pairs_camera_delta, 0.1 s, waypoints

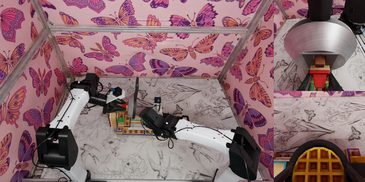R 96 131 838, 1 -16 99, 100 3 0, 83. L -64 74 760, 87 29 39, -2 82 -57, 31. Camera 879, 1 -64 -77

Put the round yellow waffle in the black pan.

R: position x=-1 y=+2 z=+4 rotation rx=+0.1 ry=+0.5 rz=+0.2 grip=-14 | L: position x=+0 y=+0 z=+0 rotation rx=+0.4 ry=+0.1 rz=+0.5 grip=-2
